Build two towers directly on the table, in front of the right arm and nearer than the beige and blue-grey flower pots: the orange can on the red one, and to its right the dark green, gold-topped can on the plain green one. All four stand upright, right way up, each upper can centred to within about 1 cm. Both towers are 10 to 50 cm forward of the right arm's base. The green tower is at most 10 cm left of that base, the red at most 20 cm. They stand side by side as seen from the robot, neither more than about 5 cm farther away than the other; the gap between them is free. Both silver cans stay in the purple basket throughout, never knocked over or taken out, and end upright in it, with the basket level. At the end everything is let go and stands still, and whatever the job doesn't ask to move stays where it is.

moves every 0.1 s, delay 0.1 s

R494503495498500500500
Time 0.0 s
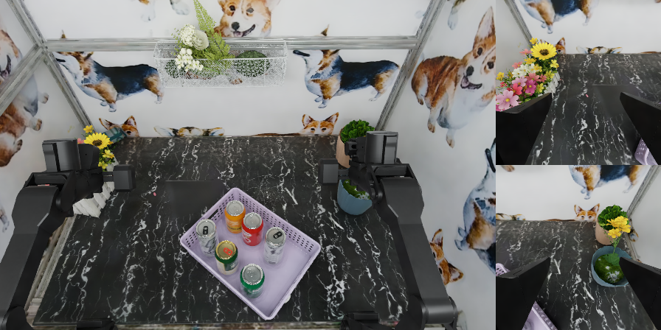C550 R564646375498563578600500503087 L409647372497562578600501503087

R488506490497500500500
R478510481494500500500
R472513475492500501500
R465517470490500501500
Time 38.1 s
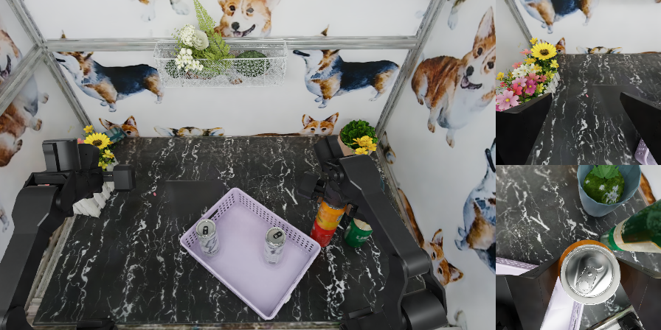C550 R556669359516594530589500454061 L409647372497562578600501503086

R500500500500500500527
R499499500500500500525
hold
R500491499
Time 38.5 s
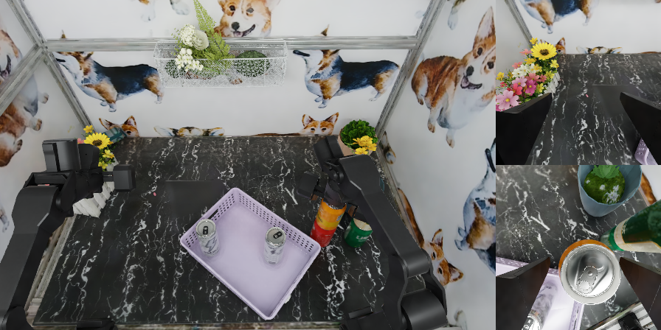C550 R556669359515594531589501454087 L409647372497562578600501503086

R500483499501498499500
R502478492503496499500
R502479486504495498500
R503482477505494497500
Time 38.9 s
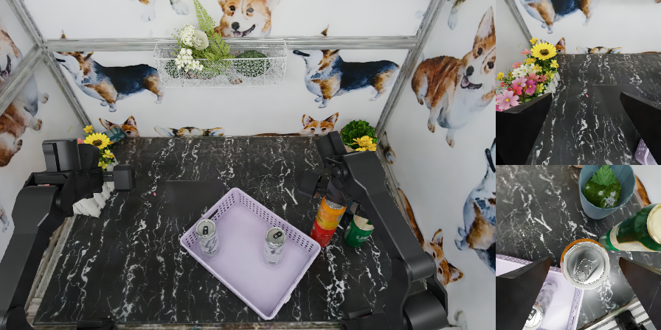C550 R556661356515593534591501458086 L409647372497562578600501503086

R504485471506493497500
R505490467506493497500
R505494467506493497500
R504497472505494498500
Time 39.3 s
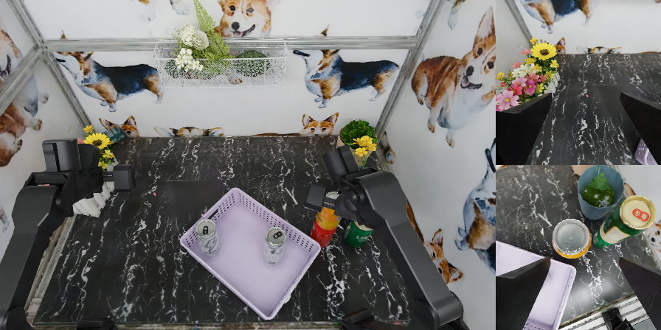C550 R558657344515589543594500466086 L409647372497562578600501503086

R504498477504495498500
R502499488502497499500
R501500496
hold
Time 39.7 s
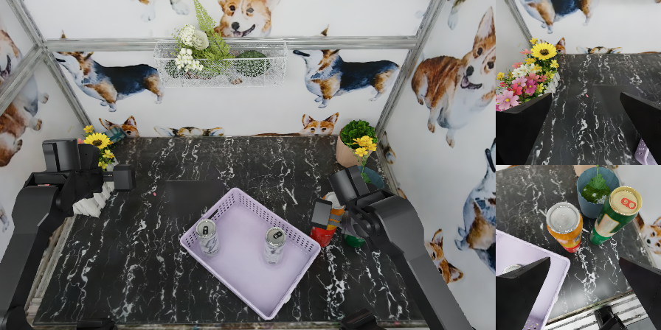C550 R558656338514587547596500471086 L409647372497562578600501503086

hold
hold
hold
hold
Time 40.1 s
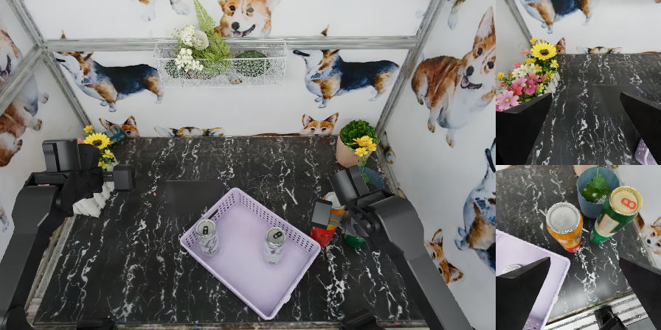C550 R558656338514587547596500471086 L409647372497562578600501503086

hold
hold
hold
hold
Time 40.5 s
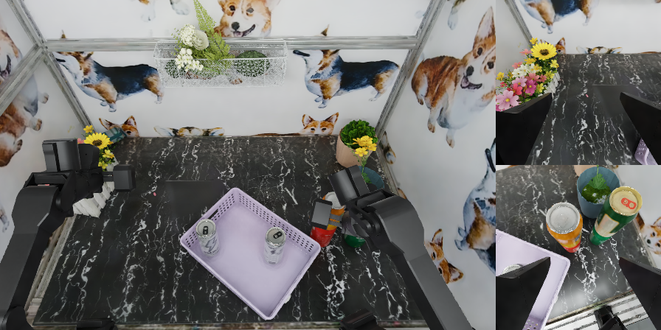C550 R559656338514587547596500471086 L409647372497562578600501503086

hold
hold
hold
hold
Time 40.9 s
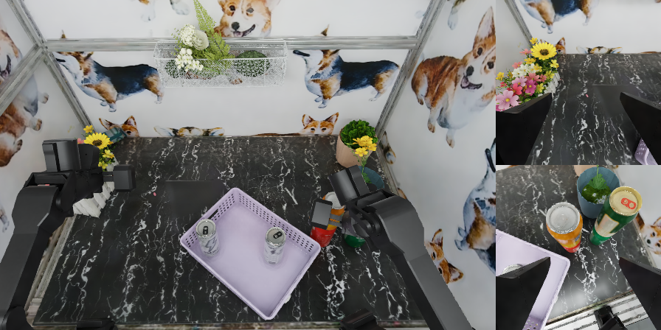C550 R559656338514587547596500471086 L409647372497563578600501503086

done
